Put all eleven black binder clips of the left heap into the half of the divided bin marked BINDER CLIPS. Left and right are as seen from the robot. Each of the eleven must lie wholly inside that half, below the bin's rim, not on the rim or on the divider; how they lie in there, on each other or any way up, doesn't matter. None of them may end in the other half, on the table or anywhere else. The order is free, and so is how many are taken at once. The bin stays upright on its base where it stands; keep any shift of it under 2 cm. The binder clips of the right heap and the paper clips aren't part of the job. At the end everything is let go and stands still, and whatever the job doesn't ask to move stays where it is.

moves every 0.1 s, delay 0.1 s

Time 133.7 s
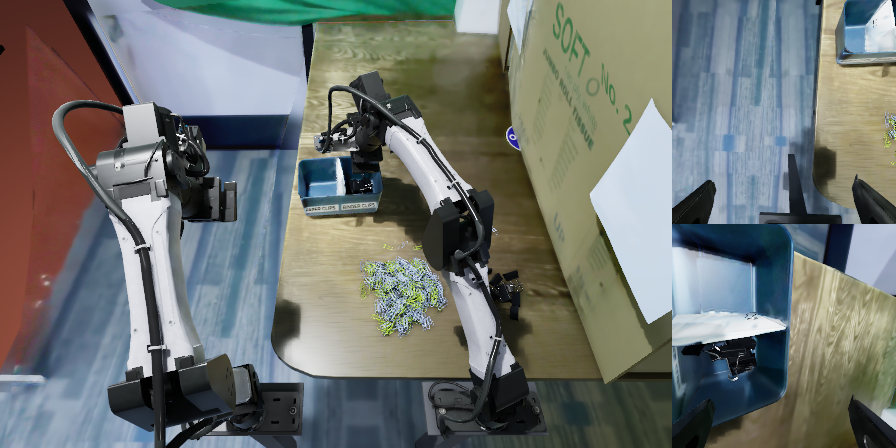C555 R509676425476583550490447584091 L441641356497587548600501503092

R500486498
R500493499
hold
R499507500
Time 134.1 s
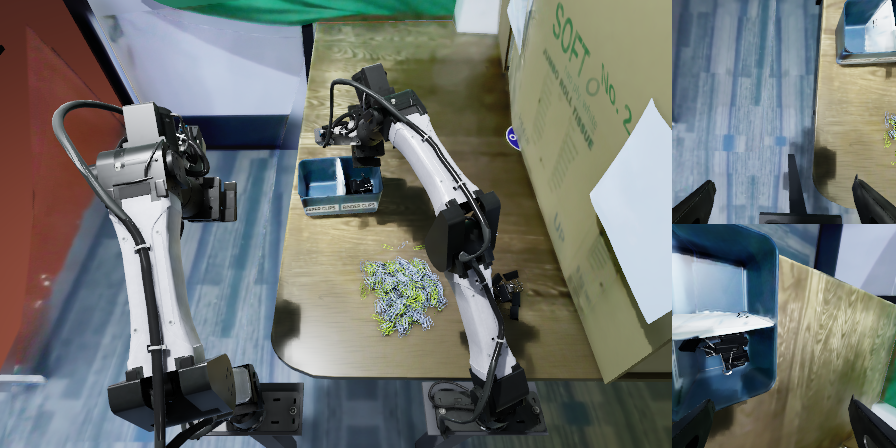C555 R509670425475581553491443582091 L441641356497587548600501503092

R499508501
R499508501
R499507501
R500507501
R500507501
R500507501
R500507501
R500507501
R500507501
R500507501
R500506501
R500505500
R500503500
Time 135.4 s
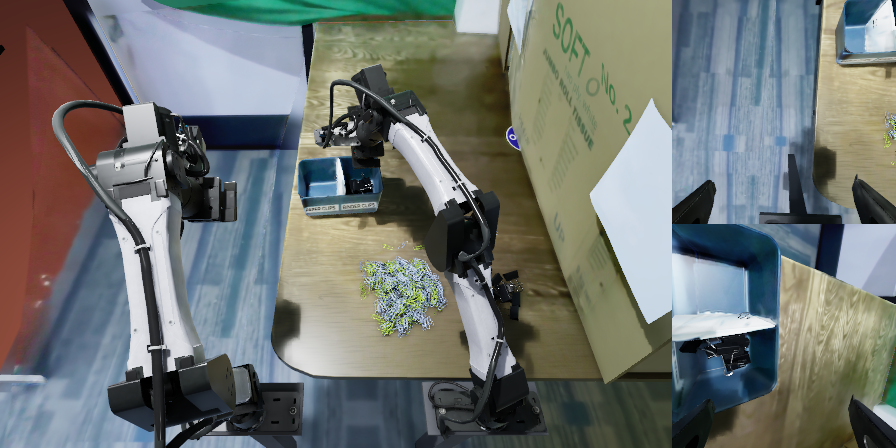C555 R509672425475581552491444582091 L441641356497587548600501503092

hold
hold
hold
hold
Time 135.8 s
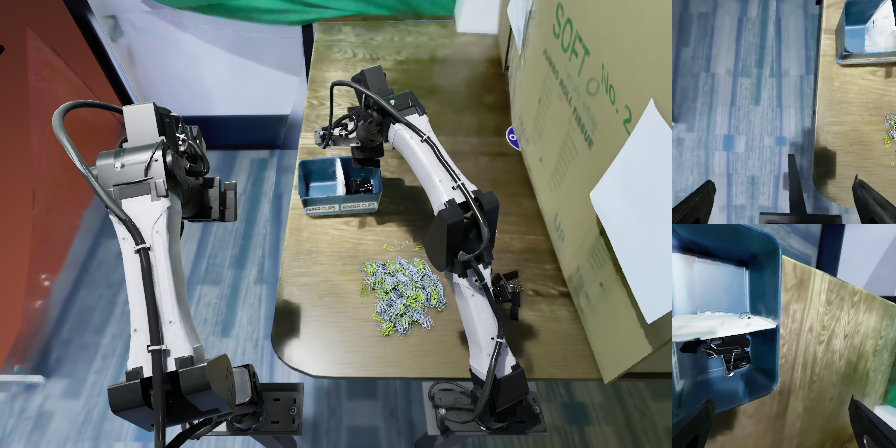C555 R509672425475581552491444583091 L441641356497587548600501503092

done
